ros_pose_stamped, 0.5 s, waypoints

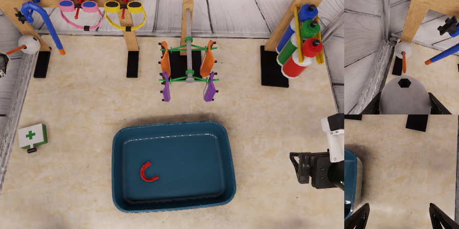R 252 -329 218, 52 6 -85, 10 -100 -1, 87. L 493 490 212, 76 3 -65, 20 -96 19, 62. Camera 154 -4 754, 34 1 -94, 2 -100 0
right_pose: {position: {x: 0.2519, y: -0.3292, z: 0.2179}, orientation: {x: -0.962, y: -0.045, z: -0.269, w: 0.018}}
right_gripper: {position: 0.0872}
left_pose: {position: {x: 0.4927, y: 0.4900, z: 0.2116}, orientation: {x: 0.897, y: 0.131, z: 0.419, w: 0.047}}
left_gripper: {position: 0.0621}

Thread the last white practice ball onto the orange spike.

right_pose: {position: {x: 0.2519, y: -0.3293, z: 0.2176}, orientation: {x: -0.962, y: -0.046, z: -0.269, w: 0.017}}
right_gripper: {position: 0.0878}
left_pose: {position: {x: 0.5060, y: 0.4916, z: 0.2075}, orientation: {x: 0.894, y: 0.130, z: 0.427, w: 0.047}}
left_gripper: {position: 0.0480}
